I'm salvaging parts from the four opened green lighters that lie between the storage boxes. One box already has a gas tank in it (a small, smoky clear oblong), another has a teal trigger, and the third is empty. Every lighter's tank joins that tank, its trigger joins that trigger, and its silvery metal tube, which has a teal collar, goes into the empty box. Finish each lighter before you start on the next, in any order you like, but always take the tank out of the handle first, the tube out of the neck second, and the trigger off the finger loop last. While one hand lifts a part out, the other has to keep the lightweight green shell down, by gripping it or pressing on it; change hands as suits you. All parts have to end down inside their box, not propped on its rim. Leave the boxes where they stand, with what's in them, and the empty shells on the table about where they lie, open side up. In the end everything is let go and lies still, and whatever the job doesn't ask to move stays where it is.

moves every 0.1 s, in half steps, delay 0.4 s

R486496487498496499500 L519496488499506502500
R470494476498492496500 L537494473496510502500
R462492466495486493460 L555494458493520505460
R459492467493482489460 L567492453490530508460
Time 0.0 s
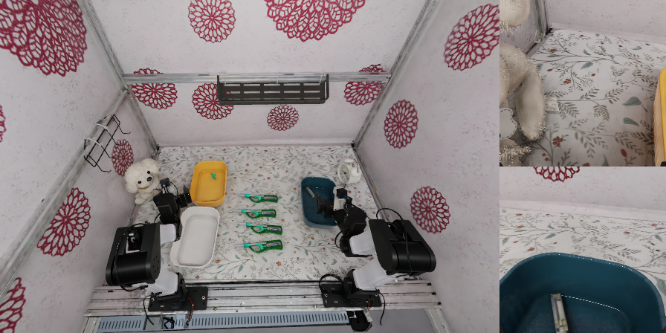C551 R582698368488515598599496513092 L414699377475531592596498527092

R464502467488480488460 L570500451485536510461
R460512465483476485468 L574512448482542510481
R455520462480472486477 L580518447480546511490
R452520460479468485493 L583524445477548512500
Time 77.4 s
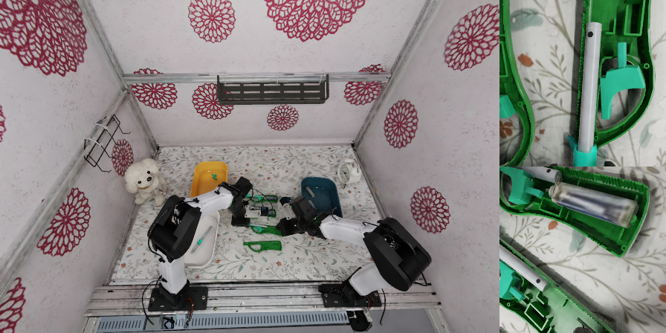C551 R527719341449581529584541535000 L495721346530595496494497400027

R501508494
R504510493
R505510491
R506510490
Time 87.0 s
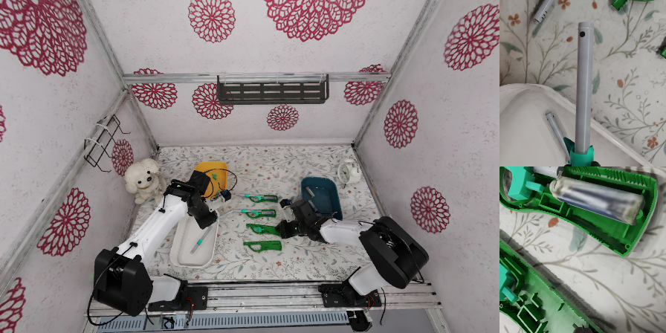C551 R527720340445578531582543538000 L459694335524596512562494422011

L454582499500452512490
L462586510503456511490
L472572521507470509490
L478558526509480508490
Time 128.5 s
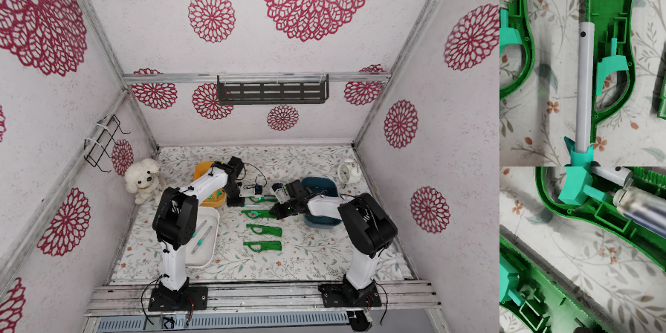C551 R522720359441577524577544547000 L489710363530595498504497400011

L435470432488460509490
L432484430487456511490
R503504499 L429490431487454514490
R503502499 L444502449488464512490
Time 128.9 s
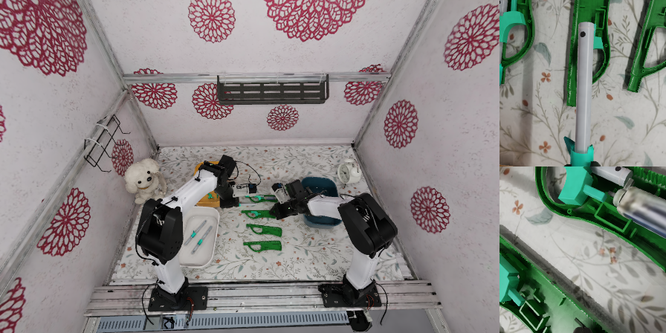C551 R522720359441577524577544547000 L482698355532595504514500401011

R504502500 L445504452488464512490
R504504500 L440510448488462512490
R503504499 L448516454490468513490
R503502499 L444512449491466511490
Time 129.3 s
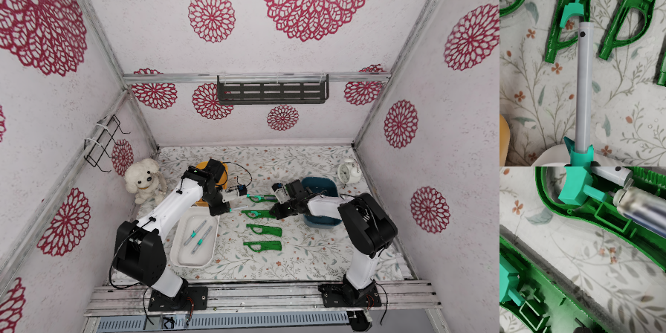C551 R522720359441577524577544547000 L473691344531595508531498405011

L441514447491462511490
R503504499 L447520455491466511490
L443522451491466511490
L440524448490464513490
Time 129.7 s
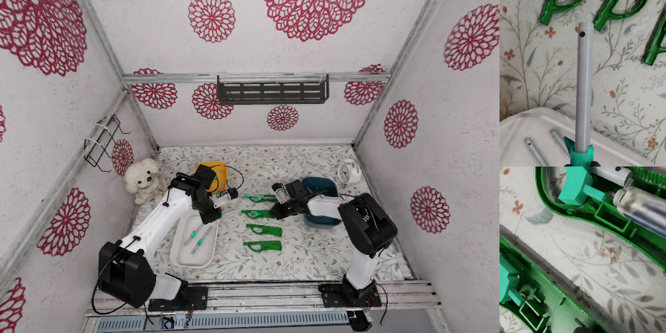C551 R522720359441577524577544547000 L467689337528595510544497410011

R503502502 L445528456488468512490
R504502500 L445530452490466513490
R503502499 L441540447491464511490
L447540453489470510490
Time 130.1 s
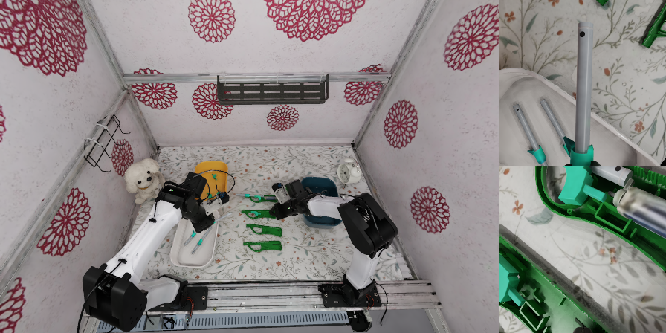C551 R522720359441577524577544547000 L459689329525596513558496419011

L454558464491468511490
R503502499 L466576475491468511490
R504502500 L468586479489468510490
R504504500 L476586498496468511490
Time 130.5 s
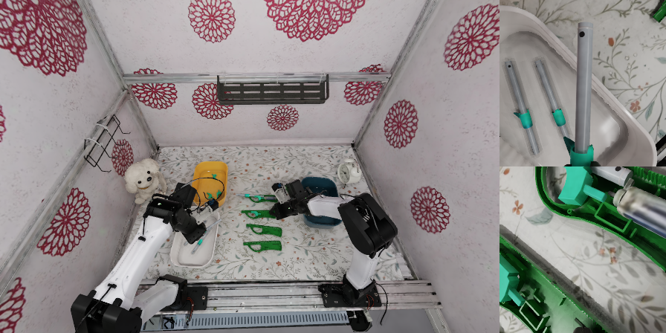C551 R522720359441577524577544547000 L451691320522596516570496429011

R503504499 L483588513501470510490
L488576516502476508490
L492564518503484506490
R504504500 L494552522506490506490
